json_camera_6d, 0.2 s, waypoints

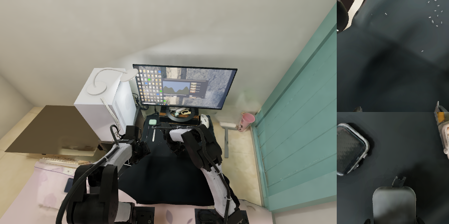R 59 235 948, 20 50 84, 67 55 -49, 37. L -134 225 812, 18 36 92, 85 -53 4, 60. Camera 930, -1 -63 -78
{"right": {"position": [0.059, 0.235, 0.948], "rotation": [0.712, -0.666, 0.221, 0.671, 0.555, -0.491], "gripper": 0.037}, "left": {"position": [-0.134, 0.225, 0.812], "rotation": [-0.496, -0.771, 0.398, 0.850, -0.526, 0.041], "gripper": 0.060}}

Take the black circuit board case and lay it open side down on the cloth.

{"right": {"position": [0.059, 0.245, 0.957], "rotation": [0.712, -0.666, 0.223, 0.671, 0.554, -0.492], "gripper": 0.030}, "left": {"position": [-0.134, 0.224, 0.812], "rotation": [-0.498, -0.770, 0.399, 0.849, -0.527, 0.041], "gripper": 0.060}}
